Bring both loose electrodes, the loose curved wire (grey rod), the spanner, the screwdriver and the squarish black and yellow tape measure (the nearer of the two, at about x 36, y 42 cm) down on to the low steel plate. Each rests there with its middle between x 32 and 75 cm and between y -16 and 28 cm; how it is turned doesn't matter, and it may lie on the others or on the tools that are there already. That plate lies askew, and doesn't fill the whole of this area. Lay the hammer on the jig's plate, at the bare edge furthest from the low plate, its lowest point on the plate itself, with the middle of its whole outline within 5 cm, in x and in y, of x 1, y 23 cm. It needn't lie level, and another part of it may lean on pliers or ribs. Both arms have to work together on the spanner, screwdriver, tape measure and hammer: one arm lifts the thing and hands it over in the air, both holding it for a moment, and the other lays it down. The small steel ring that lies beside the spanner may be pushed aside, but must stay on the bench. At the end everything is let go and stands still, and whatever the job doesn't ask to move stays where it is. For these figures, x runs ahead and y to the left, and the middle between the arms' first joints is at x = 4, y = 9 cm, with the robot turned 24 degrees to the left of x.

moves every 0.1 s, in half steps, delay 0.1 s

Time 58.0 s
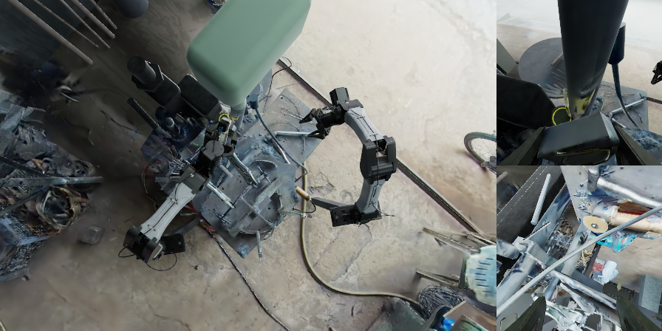C587 R561808305424561479558550435079 L492764298539548578590499456067

R426316429560450566507 L637464428539584473490
R429316425558452568500 L639470428542588478490
R433314422558454570500 L639494428542590484490
R438324426554460569500 L625528431537584493490
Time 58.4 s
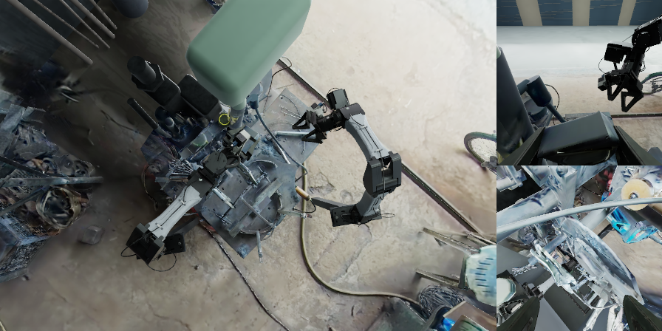C587 R550785295415545472553578465085 L515754291575518564565500424067

R446330435552464567500 L611530434537578495490
R457352444543470560500 L588500442537566491490
R466370453537476552500 L569468450537556487490
R479402468527484539500 L540456463529538491490
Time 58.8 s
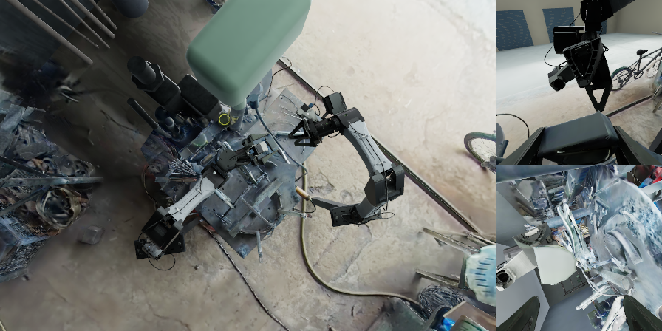C587 R543768288411529466535593487085 L530763284592509538537509408067

R488424477520490528500 L518460476521524494490
R493440483514494521500 L505468484514514495490
R495446484512494517500 L503470490512508495490
R495448484512496517500 L501472494512506495490
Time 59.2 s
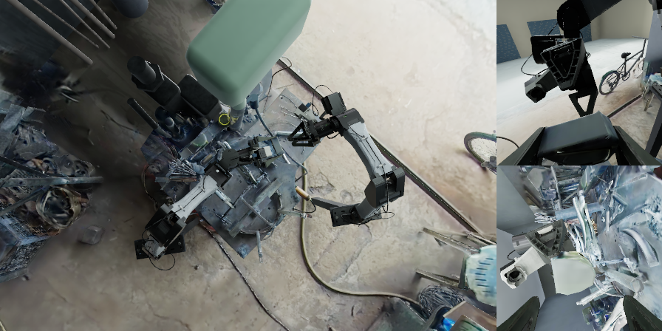C587 R542765287410525464530595491085 L532762281595506531530513405067

R495448486512496517500 L500474496510506497490
R497458488509496513500 L500478496508504497490
R499476490503498506500 L498482498506502499490
R498494498 L496490500
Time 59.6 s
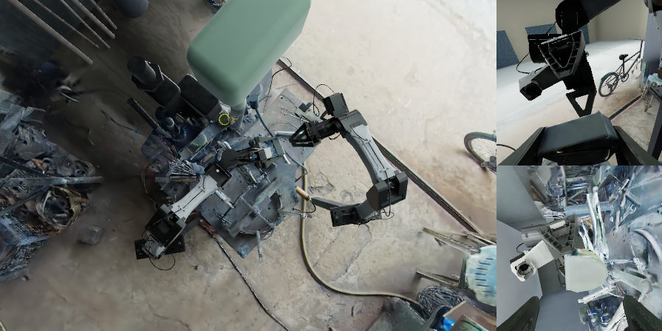C587 R541759285409521464524597496085 L533759280596504528527516405067

L496492502
L498492500
L498492500
L498492500
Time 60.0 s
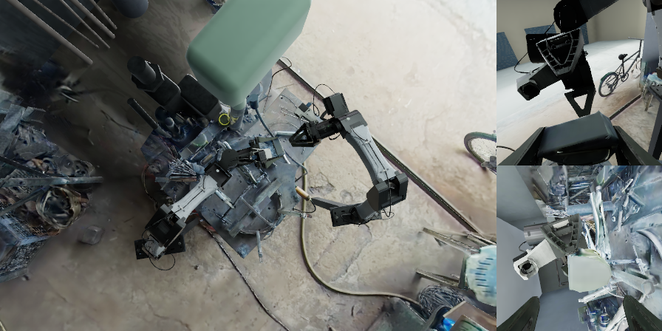C587 R541758285409521464523597497085 L533759280596504528527517405067

L498492500
L498492500
R500504498 L498492500
R500504498 L498492500
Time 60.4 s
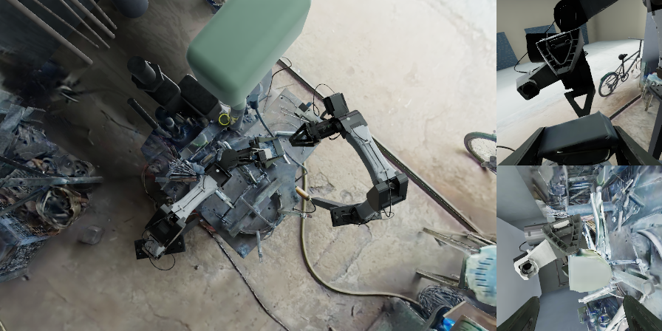C587 R541758286409521464523597497085 L533759280596504528527517405067

R502504498 L498492500
R502506498 L498492500
R502508498 L500492500
R502506498 L500492500
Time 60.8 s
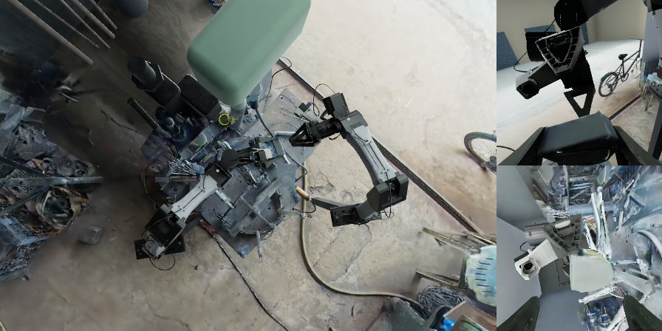C587 R541758285409521464523597497085 L533760280596504528527517405067

R502504500 L500492500
L498492500
L498492500
R486512495 L498494500
